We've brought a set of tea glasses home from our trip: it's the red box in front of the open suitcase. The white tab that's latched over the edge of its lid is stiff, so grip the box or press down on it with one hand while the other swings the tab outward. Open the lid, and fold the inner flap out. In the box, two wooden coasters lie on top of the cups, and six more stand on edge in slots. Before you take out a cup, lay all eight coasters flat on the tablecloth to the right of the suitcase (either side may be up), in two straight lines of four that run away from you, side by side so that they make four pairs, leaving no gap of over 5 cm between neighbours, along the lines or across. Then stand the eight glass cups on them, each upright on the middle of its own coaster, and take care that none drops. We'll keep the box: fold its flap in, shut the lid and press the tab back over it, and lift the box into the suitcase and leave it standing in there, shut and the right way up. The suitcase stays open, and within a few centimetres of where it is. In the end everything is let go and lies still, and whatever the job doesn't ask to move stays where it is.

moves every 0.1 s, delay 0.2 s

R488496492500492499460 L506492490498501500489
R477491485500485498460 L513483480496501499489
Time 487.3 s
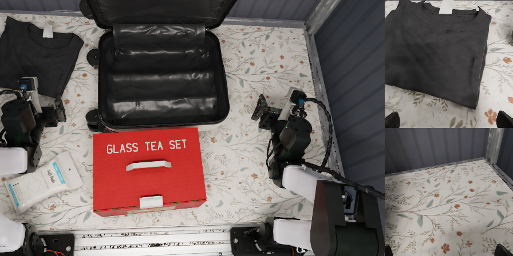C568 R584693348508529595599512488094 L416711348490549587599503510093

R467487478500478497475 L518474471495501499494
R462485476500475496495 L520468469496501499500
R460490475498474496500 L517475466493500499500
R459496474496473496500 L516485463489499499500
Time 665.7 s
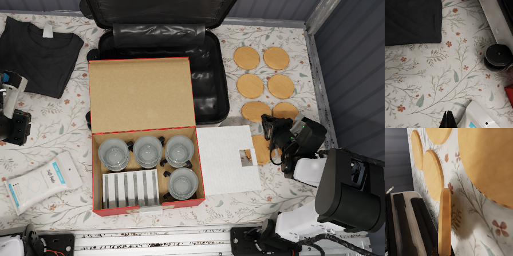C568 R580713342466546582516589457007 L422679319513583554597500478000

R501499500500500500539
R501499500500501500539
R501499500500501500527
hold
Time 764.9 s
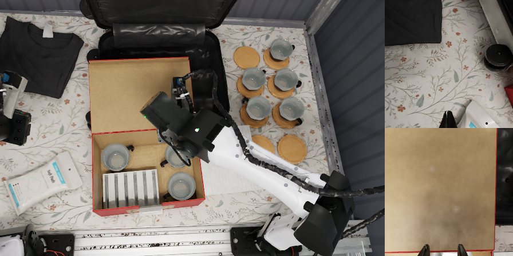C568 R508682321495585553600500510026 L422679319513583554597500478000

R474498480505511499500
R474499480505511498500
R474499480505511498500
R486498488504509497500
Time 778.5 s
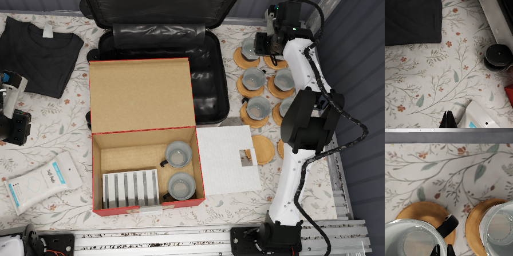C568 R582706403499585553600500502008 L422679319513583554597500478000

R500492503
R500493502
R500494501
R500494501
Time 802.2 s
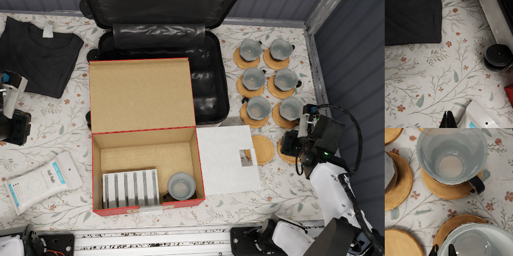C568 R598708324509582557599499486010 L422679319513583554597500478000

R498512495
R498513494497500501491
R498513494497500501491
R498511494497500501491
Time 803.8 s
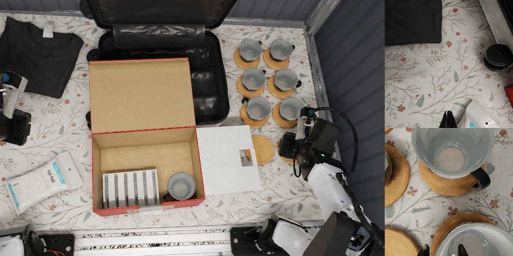C568 R598711323508582556599499486027 L422679319513583554597500478000

R499487498
R499474498
R497460498
R495451500
R483460492496501501500
R472471484491501503500
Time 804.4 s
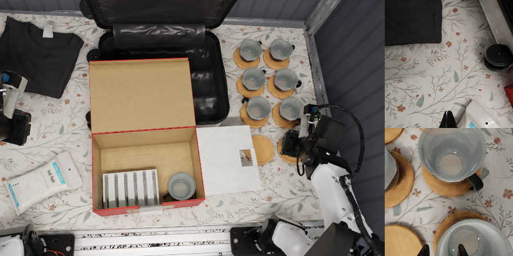C568 R598704324509582557599499486027 L422679319513583554597500478000

R463480478488502503500
R464483475488504503500
R466483474489506502500
R468481475489508501500
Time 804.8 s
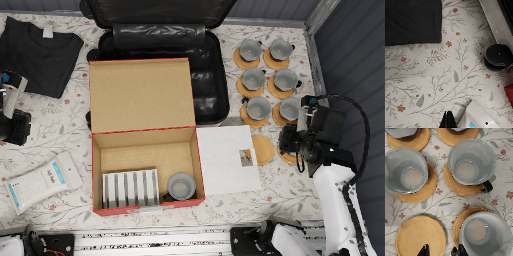C568 R589693322505584554599500490027 L422679319513583554597500478000

R469480475490508501500
R470479476490509501500
R472481475490509500500
R472482475490509500500
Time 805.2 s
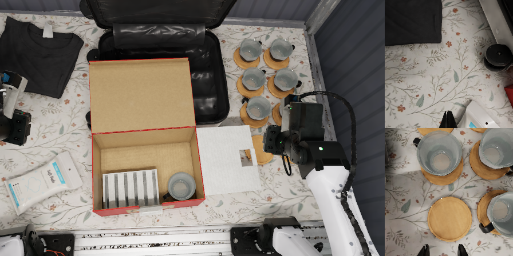C568 R575688317503588547600502491027 L422679319513583554597500478000

R472485475489509499500
R472487474489509499500
R472488474489509499500
R473489474490509498500
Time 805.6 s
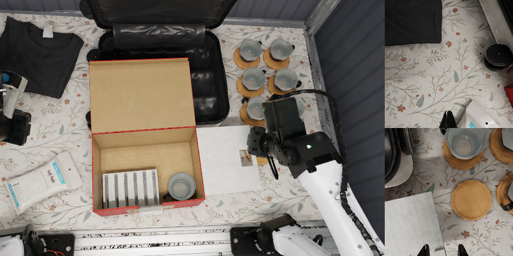C568 R562682311501592539599503490027 L422679319513583554597500478000

R473490475490509498500
R472492476490509498500
R472494476491509498500
R472496476491509497500
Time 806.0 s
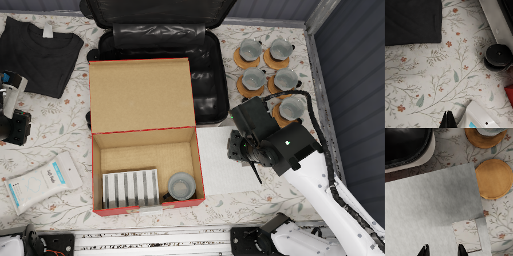C568 R550680304500595530599503488027 L422679319513583554597500478000

R471498476491508498500
R471500476491508498500
R470503476490507499500
R469505475490507499500
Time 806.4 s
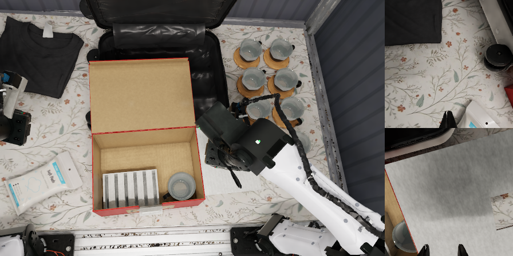C568 R537679299501598522599502485027 L422679319513583554597500478000

R469506475490506499500
R468507475490506499500
R471506477491505499500
R475505479492505499500
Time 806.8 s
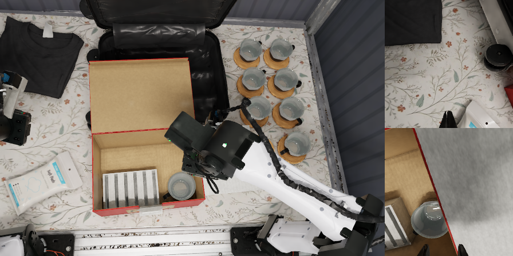C568 R525682292500599513598502483027 L422679319513583554597500478000

R480504482493504499500
R489501487495504498500
R491500490496503498500
R492499490497503498500
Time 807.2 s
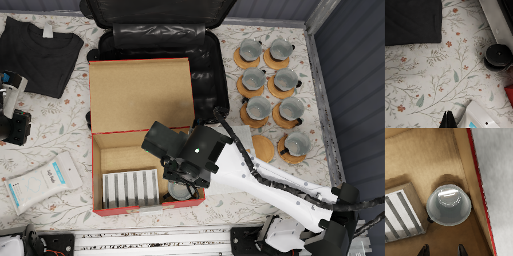C568 R516685287500600506598501480027 L422679319513583554597500478000

R492500490497502498500
R493500490497501498500
R494500492497501498500
R495499492497501498500
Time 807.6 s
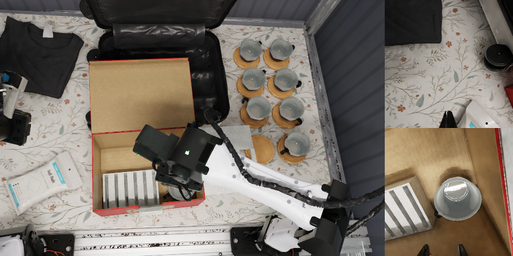C568 R512686285499600503598502479027 L422679319513583554597500478000

R495499492497501498500
R495500492497501497500
R498499493498501497500
R500499494499501497500
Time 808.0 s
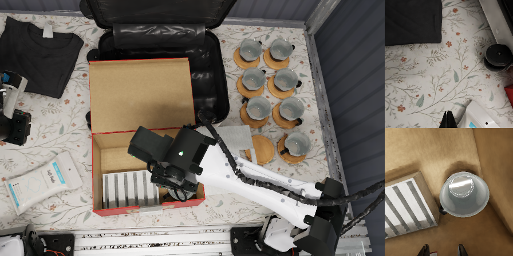C568 R509686284498600501598502478027 L422679319513583554597500478000

R503498495499501497500
R504497496499500497500
R504497496499500497500
R504497496499500497500
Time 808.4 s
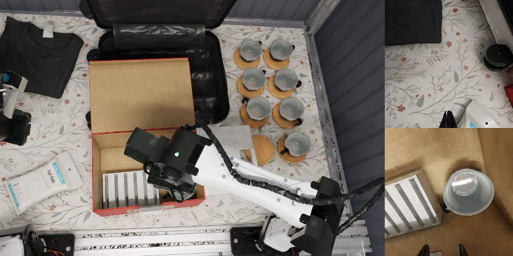C568 R508687283498600500597502478027 L422679319513583554597500478000

R505498496499500497500
R505499496499500496500
R505500498499500497500
R503500499
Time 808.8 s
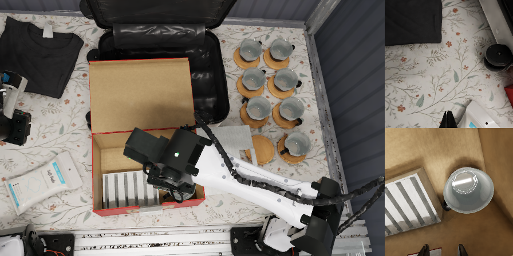C568 R508686282499600500597501478027 L422679319513583554597500478000

R502500500
hold
hold
hold
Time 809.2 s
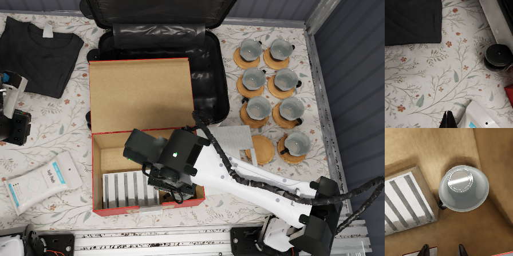C568 R509686282501600499597499478027 L422679319513583554597500478000

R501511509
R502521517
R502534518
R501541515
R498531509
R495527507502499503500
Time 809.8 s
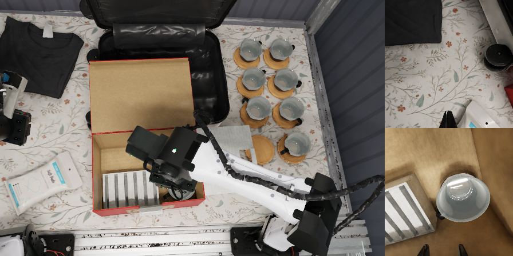C568 R510692284502600498597497477027 L422679319513583554597500478000

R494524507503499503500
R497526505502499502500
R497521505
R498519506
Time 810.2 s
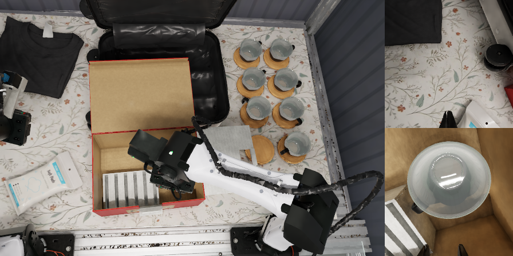C568 R510700285502600498597497477027 L422679319513583554597500478000

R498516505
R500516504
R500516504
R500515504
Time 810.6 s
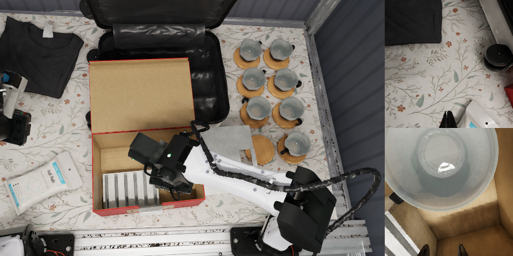C568 R509704286501600499597498477027 L422679319513583554597500478000

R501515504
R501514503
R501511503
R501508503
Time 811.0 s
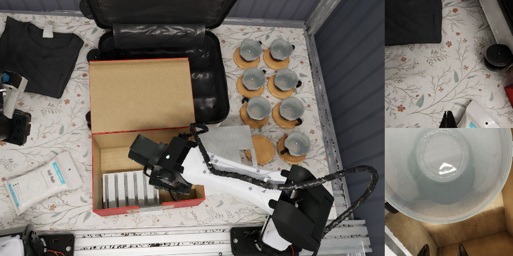C568 R509708286501600499597499477027 L422679319513583554597500478000

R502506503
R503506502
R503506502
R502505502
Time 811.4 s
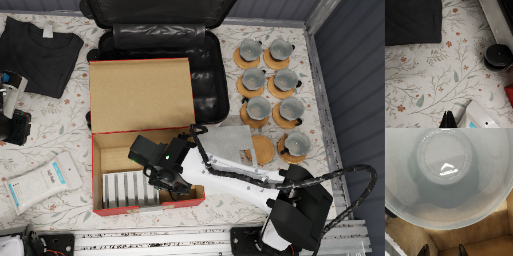C568 R509709286501600499597499477027 L422679319513583554597500478000

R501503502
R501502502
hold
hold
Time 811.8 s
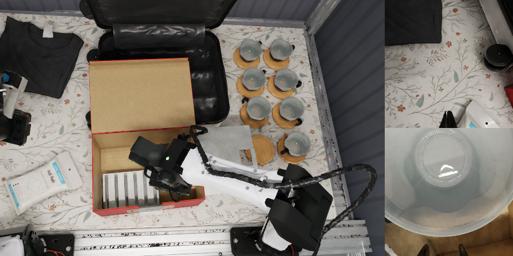C568 R509710286501600499598499478027 L422679319513583554597500478000

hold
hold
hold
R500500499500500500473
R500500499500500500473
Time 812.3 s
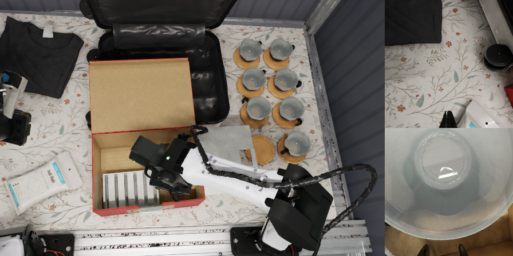C568 R509710286501600500598499478027 L422679319513583554597500478000

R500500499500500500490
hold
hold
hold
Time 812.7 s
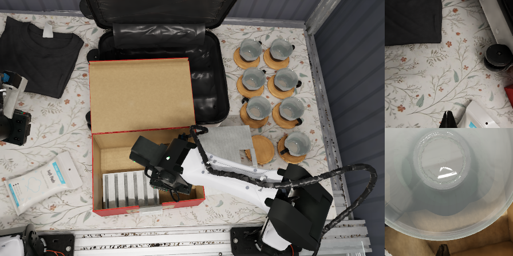C568 R509710286501600500598499478000 L422679319513583554597500478000

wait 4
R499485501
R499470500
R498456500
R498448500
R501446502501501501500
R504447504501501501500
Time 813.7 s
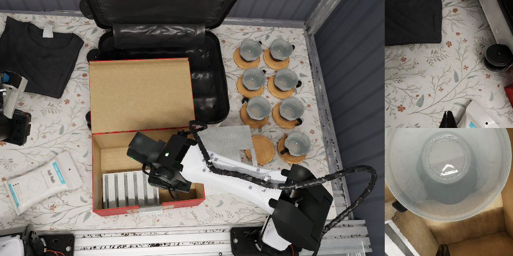C568 R508704287501600500598499478000 L422679319513583554597500478000

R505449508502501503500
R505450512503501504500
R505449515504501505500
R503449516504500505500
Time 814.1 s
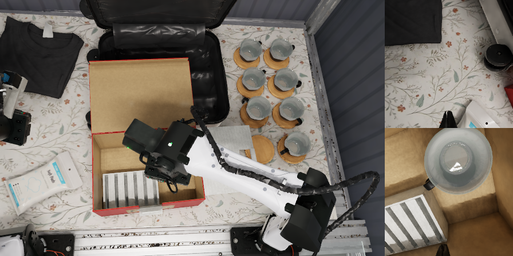C568 R506690289498600501597502477000 L422679319513583554597500478000

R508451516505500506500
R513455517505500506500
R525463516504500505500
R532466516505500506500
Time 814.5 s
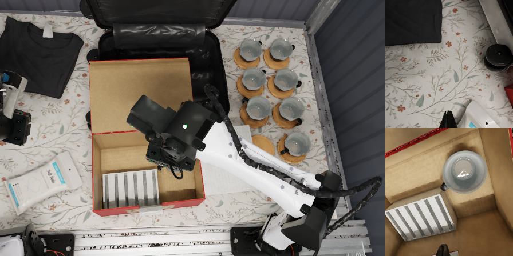C568 R506677296492599506596510475000 L422679319513583554597500478000

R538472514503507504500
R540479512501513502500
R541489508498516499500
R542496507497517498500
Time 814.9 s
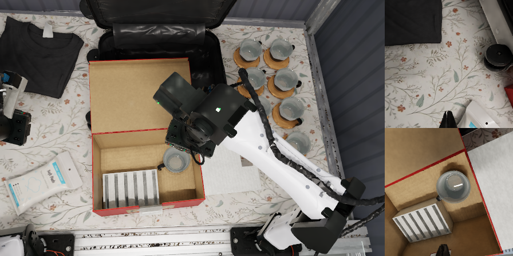C568 R516669303489599510594514468000 L422679319513583554597500478000

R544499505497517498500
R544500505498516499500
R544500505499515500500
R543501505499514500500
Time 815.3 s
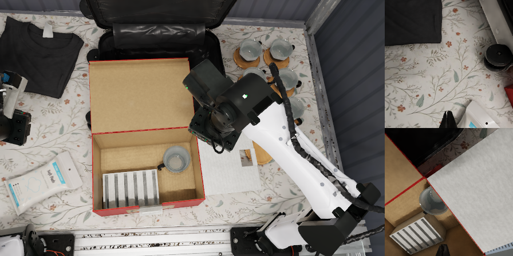C568 R529669307494599508587510451000 L422679319513583554597500478000

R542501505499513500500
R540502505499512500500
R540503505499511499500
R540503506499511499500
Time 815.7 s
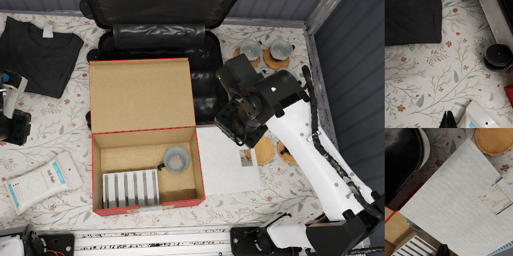C568 R544671310497600506576506436000 L422679319513583554597500478000

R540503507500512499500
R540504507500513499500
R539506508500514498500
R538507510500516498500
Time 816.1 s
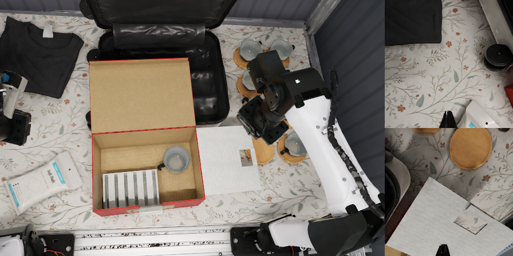C568 R558674313500600503565502424000 L422679319513583554597500478000

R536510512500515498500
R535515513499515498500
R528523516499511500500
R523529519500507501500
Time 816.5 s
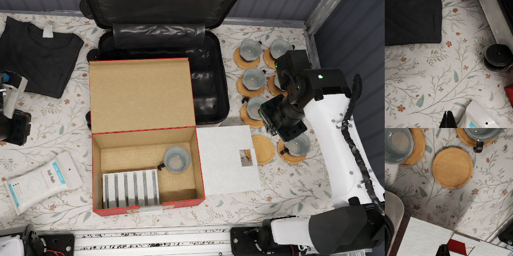C568 R571677315502600501550500413000 L422679319513583554597500478000

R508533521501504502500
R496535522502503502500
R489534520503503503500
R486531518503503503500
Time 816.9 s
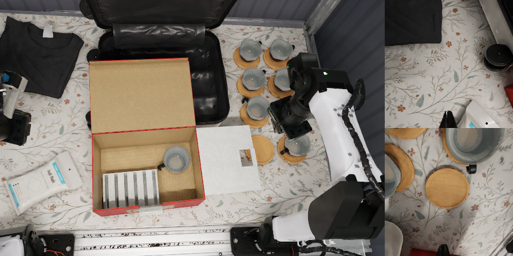C568 R578687319503600497540496409000 L422679319513583554597500478000

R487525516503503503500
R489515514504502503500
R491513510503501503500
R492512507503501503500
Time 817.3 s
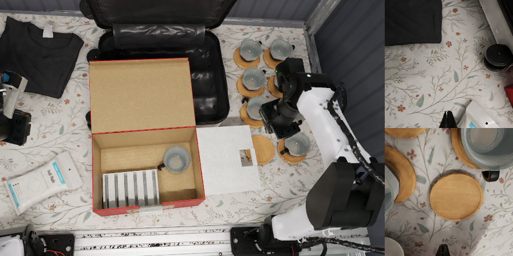C568 R576697322503600496538496408000 L422679319513583554597500478000

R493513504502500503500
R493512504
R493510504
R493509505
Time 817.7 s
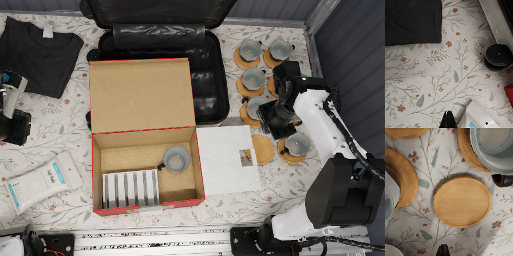C568 R576701323502600498537497407000 L422679319513583554597500478000

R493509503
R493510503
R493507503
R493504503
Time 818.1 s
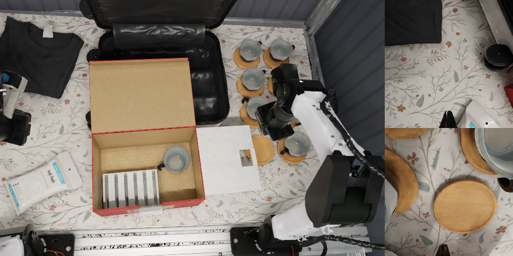C568 R576704324502600499537498407000 L422679319513583554597500478000

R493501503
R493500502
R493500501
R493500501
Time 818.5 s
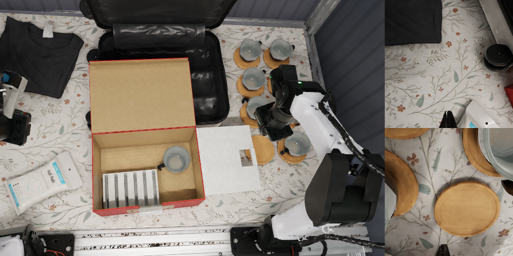C568 R576705324502600499537498407000 L422679319513583554597500478000

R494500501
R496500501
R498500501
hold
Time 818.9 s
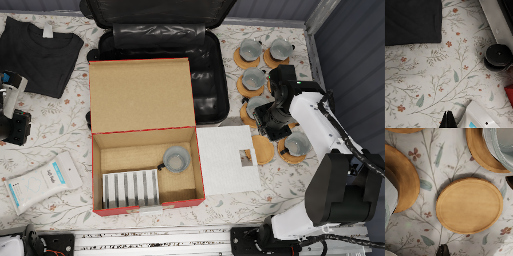C568 R575705324500600499538499407000 L422679319513583554597500478000

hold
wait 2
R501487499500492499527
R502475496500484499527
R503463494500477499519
